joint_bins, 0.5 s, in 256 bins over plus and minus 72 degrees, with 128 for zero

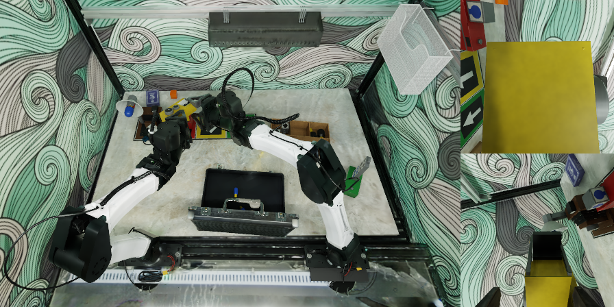R joints 44 124 100 11 -11 98, 442 173 239, 56 80 -22, -27 -7 -96, 58. L joints -22 71 42 13 -18 -100, 394 203 234, 96 -5 -27, 27 7 96, 53. Camera -136 26 888, 52 2 -85, 1 -100 -2

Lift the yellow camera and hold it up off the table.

128 128 128 128 128 128 164 128 128 128 128 128 128 102
